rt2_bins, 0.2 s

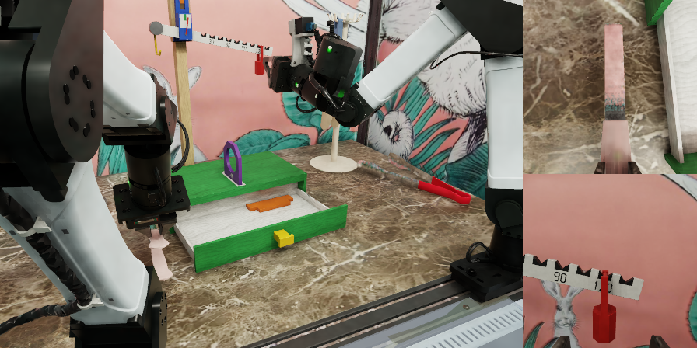R 463 -93 317, 96 10 25, 10 -99 -1, 48. L 242 231 86, 42 -3 -91, -3 -100 2, 14. Camera -320 291 410, 84 -37 -38, -40 -91 0

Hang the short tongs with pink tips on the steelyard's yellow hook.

0 128 130 127 129 130 129 117 127 128 128 128 129 127 255
